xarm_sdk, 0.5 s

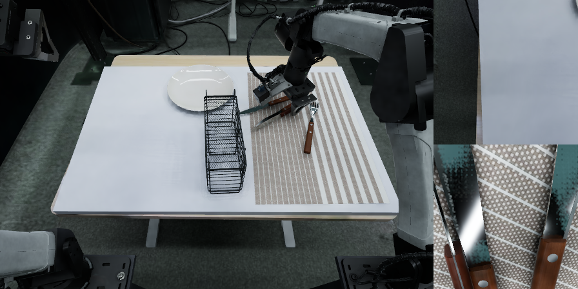R 448 -154 27, 4 3 -100, 88 47 5, 90. L 275 349 304, 47 -1 -88, -1 -100 0, 94. Camera -67 40 550, 57 0 -82, 0 -100 0
right.set_servo_cartesian([448.1, -154.1, 26.7, 177.0, -0.5, 118.1])
right.set_gripper_position(812)
left.set_servo_cartesian([275.4, 349.1, 304.0, -180.0, -28.3, -0.8])
left.set_gripper_position(850)

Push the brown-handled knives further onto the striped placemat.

right.set_servo_cartesian([430.0, -150.0, 1.7, 181.4, -3.3, 117.9])
right.set_gripper_position(766)
left.set_servo_cartesian([275.2, 349.1, 304.1, -180.0, -28.3, -0.8])
